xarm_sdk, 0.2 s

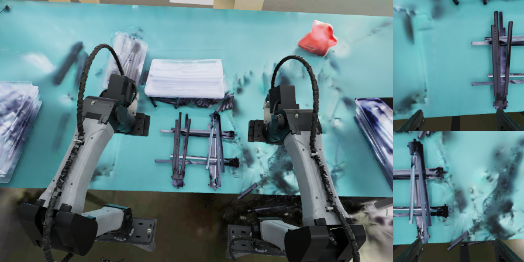R 283 -206 229, 40 2 -92, -1 -100 -2, 78. L 276 209 232, 41 0 -91, 0 -100 -1, 78. Camera -111 -3 869, 52 2 -85, 7 -100 3
right.set_servo_cartesian([282.6, -206.2, 228.7, -178.8, -23.4, -0.9])
right.set_gripper_position(714)
left.set_servo_cartesian([276.3, 208.8, 231.9, -179.7, -24.0, -0.4])
left.set_gripper_position(709)

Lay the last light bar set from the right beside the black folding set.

right.set_servo_cartesian([279.0, -209.9, 233.4, -179.6, -24.3, -0.1])
right.set_gripper_position(716)
left.set_servo_cartesian([276.2, 208.8, 231.9, -179.6, -24.0, -0.3])
left.set_gripper_position(719)
